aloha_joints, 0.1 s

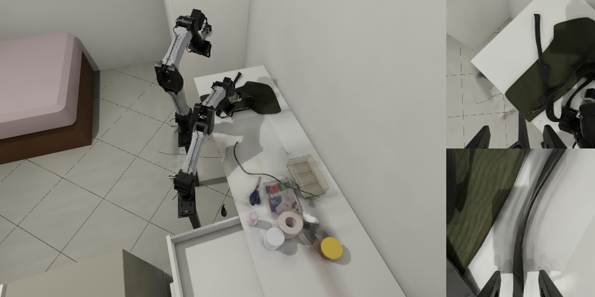R joints 64 153 142 -66 9 29, 264 295 23, 23 13 -96, 56 -83 2, 39. L joints 62 80 104 -85 4 6, 146 452 326, 28 40 -87, 82 -58 0, 50. Camera 133 -652 1061, 6 56 -83, 99 -10 0
[1.088, 1.391, 1.812, -1.484, 0.072, 0.111, 0.53, 1.119, 2.665, 2.477, -1.158, 0.153, 0.508, 0.41]

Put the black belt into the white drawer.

[1.088, 1.391, 1.812, -1.484, 0.072, 0.111, 0.53, 1.121, 2.669, 2.429, -1.124, 0.134, 0.505, 0.42]
